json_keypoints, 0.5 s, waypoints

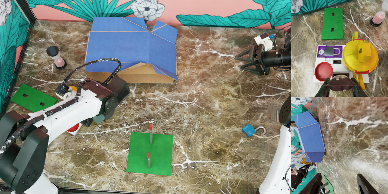R 518 -301 79, 22 76 -61, -17 -59 -79, 56. L 299 268 95, 28 65 -71, 92 -40 0, 35. Camera -3 3 873, 41 5 -91, 6 -100 -2
{"right": {"points": [491.9, -392.7, 152.2, 524.2, -279.1, 108.6, 511.4, -323.8, 48.7]}, "left": {"points": [265.4, 190.2, 180.1, 324.2, 256.8, 94.9, 273.8, 278.8, 95.1]}}

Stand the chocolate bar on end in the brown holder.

{"right": {"points": [491.9, -392.7, 152.1, 524.2, -279.1, 108.7, 511.3, -323.7, 48.6]}, "left": {"points": [263.5, 188.5, 149.7, 316.7, 258.1, 65.2, 280.0, 273.8, 64.6]}}
